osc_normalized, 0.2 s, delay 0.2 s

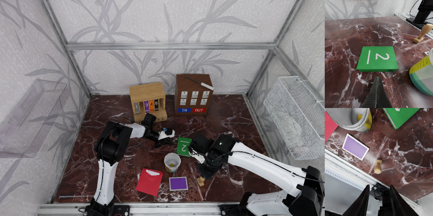R 138 -136 137, 0 2 -100, 62 -78 -1, 44. L 336 2 33, -16 -87 -46, -98 18 0, 0. Camera -119 59 889, 64 0 -77, -1 -100 0

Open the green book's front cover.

[0.002, 0.003, -0.040, -0.006, 0.010, 0.000, 0.07, -0.003, -0.002, 0.001, 0.004, 0.004, 0.003, 1.00]
